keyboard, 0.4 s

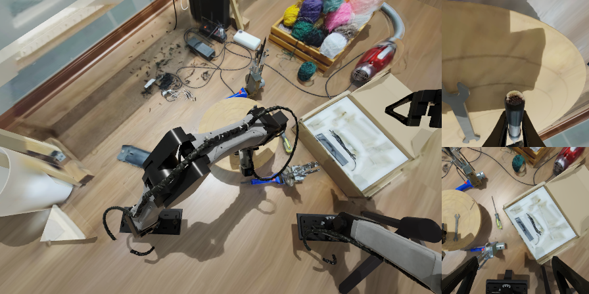R 414 324 187, 1 87 49, 100 0 -1, 93. L 47 609 200, -26 95 16, -95 -23 -19, 20. Camera 762, -1 95 31, 100 2 0

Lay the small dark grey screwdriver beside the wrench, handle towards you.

L> a1 f10 s1 e3 x19
